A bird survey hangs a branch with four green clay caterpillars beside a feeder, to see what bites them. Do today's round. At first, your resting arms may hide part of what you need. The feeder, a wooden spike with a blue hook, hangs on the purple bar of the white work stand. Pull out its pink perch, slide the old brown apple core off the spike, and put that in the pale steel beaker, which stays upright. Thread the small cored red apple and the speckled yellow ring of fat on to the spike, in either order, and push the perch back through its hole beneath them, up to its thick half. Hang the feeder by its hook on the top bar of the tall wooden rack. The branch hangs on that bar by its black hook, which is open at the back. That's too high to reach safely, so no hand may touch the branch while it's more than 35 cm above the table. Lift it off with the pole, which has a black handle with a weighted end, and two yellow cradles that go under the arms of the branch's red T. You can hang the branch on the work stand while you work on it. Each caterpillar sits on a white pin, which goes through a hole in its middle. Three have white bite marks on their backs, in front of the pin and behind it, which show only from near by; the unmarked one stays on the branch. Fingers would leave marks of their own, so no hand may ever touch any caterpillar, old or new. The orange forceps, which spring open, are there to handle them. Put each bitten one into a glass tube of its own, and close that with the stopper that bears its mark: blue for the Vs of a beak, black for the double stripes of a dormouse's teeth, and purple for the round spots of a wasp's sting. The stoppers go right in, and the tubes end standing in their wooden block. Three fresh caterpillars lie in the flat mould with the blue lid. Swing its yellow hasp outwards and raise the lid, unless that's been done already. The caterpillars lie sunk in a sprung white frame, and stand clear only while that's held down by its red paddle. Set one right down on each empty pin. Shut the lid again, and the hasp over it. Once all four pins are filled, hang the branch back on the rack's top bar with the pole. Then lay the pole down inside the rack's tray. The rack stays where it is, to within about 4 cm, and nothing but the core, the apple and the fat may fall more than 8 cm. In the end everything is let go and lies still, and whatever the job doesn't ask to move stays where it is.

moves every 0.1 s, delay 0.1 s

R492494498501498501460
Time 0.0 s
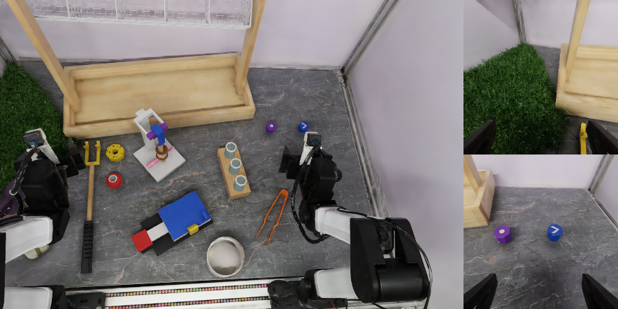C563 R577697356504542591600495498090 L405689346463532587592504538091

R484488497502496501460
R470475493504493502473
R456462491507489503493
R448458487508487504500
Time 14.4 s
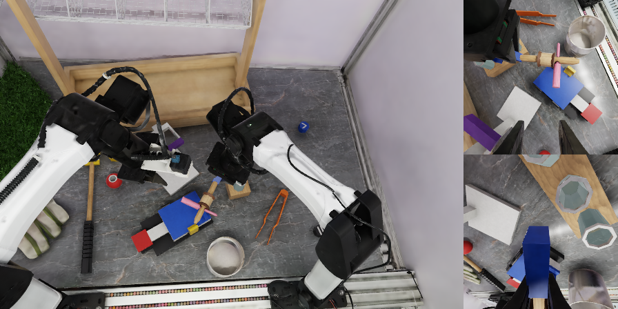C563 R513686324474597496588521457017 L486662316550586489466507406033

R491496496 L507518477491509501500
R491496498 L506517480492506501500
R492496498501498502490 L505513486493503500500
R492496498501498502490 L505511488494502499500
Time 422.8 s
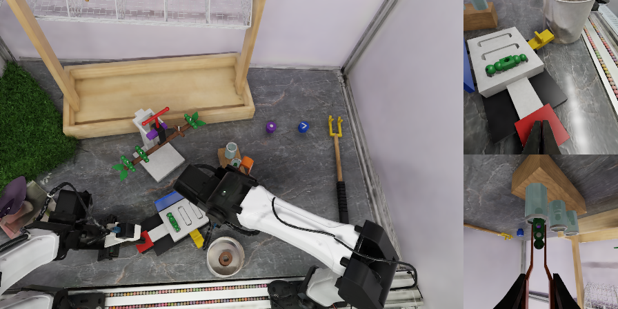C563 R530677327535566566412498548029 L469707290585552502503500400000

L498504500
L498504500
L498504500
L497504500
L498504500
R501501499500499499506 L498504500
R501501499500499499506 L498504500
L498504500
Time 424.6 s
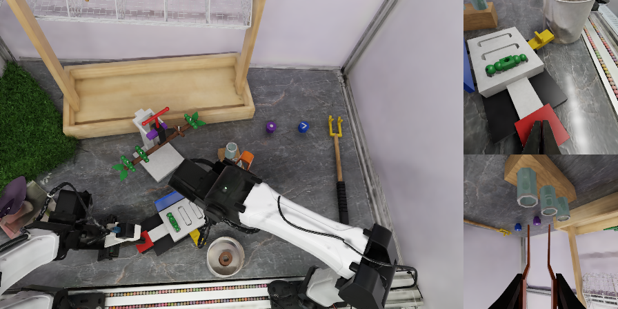C563 R527666326531566568415489551035 L469707290585552502503500400000

R491473483504514523500 L497504501
R491477483504515524500 L498504500
R490479483504516525500 L498504500
R490482483503517526500 L498504500
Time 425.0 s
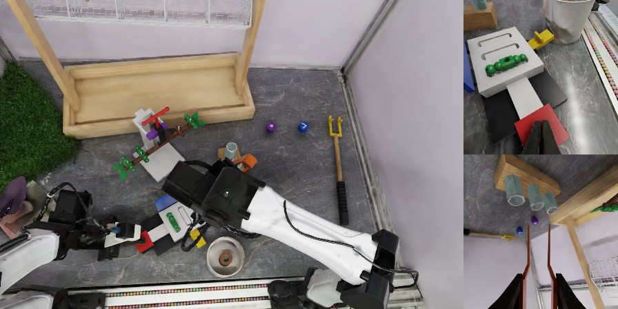C563 R523660322527569568423473558035 L469707290585552502503500400000

R489484483503517527500 L498504500
R489487483502517527500 L498504500
R488488483502517527500 L498504500
R488488483502517528500 L497504500
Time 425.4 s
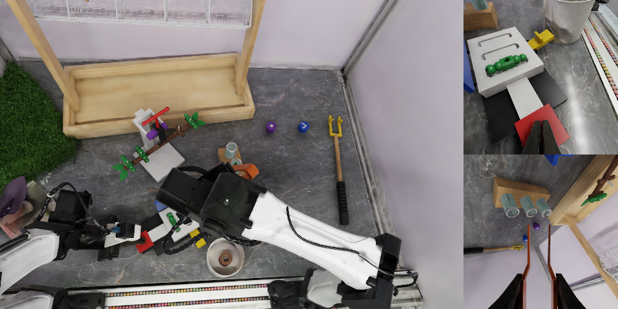C563 R519657317520572566442455568035 L469707290585552502503500400000

R488489483502518529500 L497504500
R488491483501518529500 L498504500
R487492483500518529500 L498504500
R487493483500518529500 L498504500
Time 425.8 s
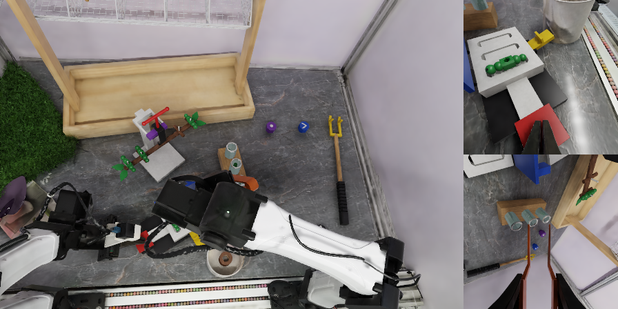C563 R517656312515575565461444573035 L469707290585552502503500400000

R487495482499519529500 L497504500
R487497482499519529500 L498504500
R487500482498519529500 L498504500
R486504482497519528500 L498504500
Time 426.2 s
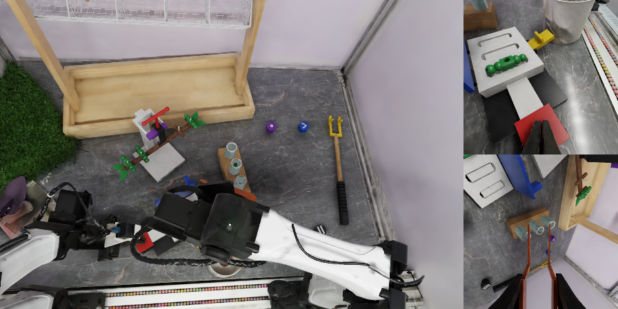C563 R513657306507578562489439578035 L469707290585552502503500400000

R485506482496519529500 L497504500
R485508482496520529500 L497504500
R485509482495520529500 L498504500
R484510482495520529500 L498504500
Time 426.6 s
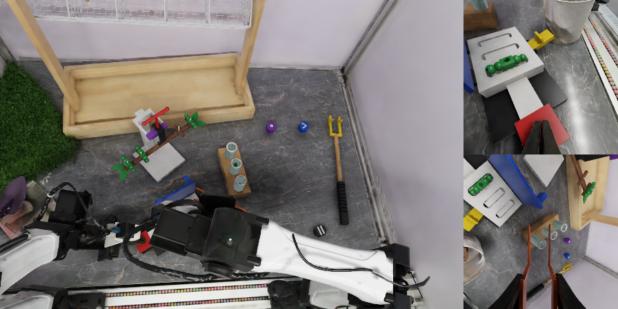C563 R511661300501581559514441580035 L469707290585552502503500400000

R483511482494520529500 L498504500
R483513481494520529500 L498504500
R483513481493521529500 L498504500
R483515481492521529500 L498504500
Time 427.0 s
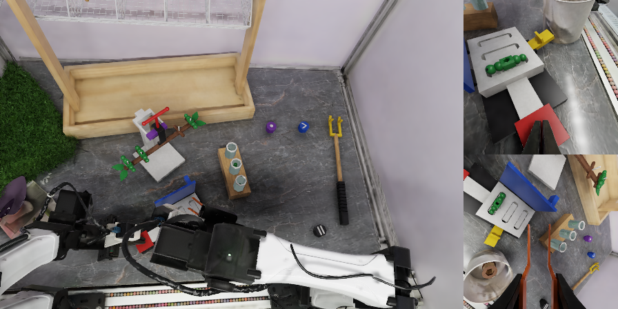C563 R509666295496583556535449579035 L469707290585552502503500400000

R483516482492521529500 L497504500
R483519481491521529500 L497504500
R482521480491521529500 L498504500
R481524480490521528500 L498504500
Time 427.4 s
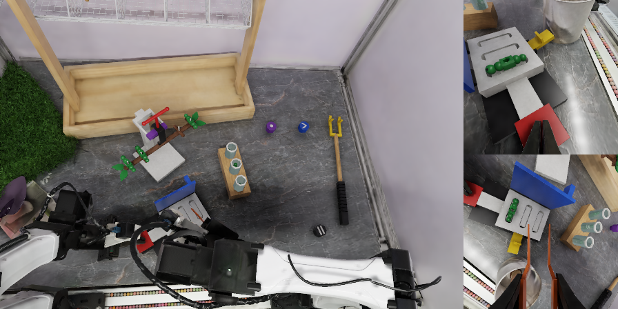C563 R507674289489585552557463573035 L469707290585552502503500400000

R480526480490521528500 L498504500
R480528482489521527500 L497504500
R480525484490519526500 L498504500
R480516489492516523500 L498504500
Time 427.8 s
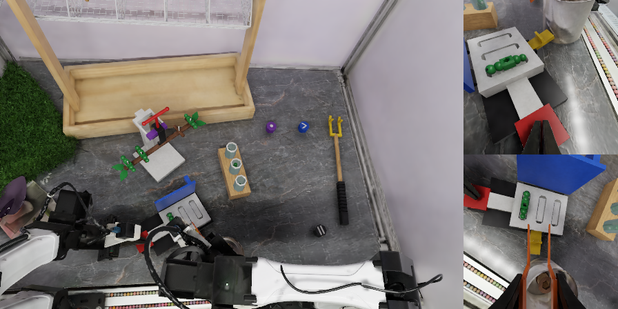C563 R506686283484587547574479564035 L469707290585552502503500400000

R477509497494512521500 L498504500
R475504503495509518500 L498504500
R476504506496507516500 L497504500
R478504507496506513500 L497504500
